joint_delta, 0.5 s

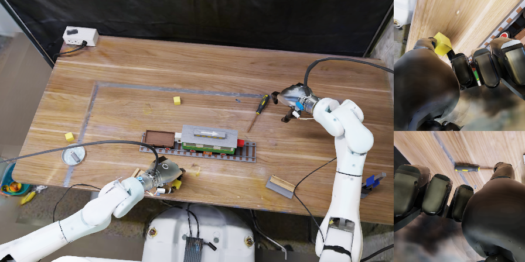R joints -36 -26 8 -99 -55 39 62, 597 -246 179, 3 20 -98, -94 -34 -9, 58, tips 30 -125 247, 32 -195 248, 32 -137 144, 51 -142 133, 63 -144 118. L joints 75 67 24 -141 48 15 -28, 341 102 55, -1 -10 -99, 96 -29 2, 21, tips -40 150 233, -41 181 234, -17 148 143, 1 156 132, 19 161 122. Camera 32 1 1135, 43 4 -90, 9 -100 0

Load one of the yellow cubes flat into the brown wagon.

R500500500500500500500502t500499500i500500500 L458510400487405517429491
